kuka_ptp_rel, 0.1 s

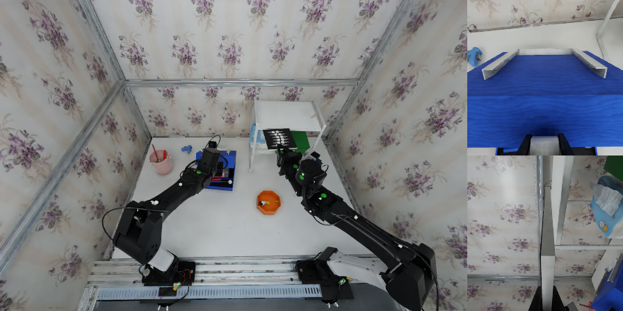R joints 36 65 52 12 23 90, 349 -124 355, 97 23 -2, -2 -1 -100, 6. L joints -28 90 63 -14 -16 -13, 413 139 176, 78 -9 -62, -12 -99 -1, 21. Camera -119 65 882, 63 -2 -77, -1 -100 1

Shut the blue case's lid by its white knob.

R: GRIP(0.0)
L: PTP_REL {A1 -0.35, A2 -0.31, A3 -1.98, A4 1.18, A5 -0.12, A6 -0.39}
L: GRIP(14.0)
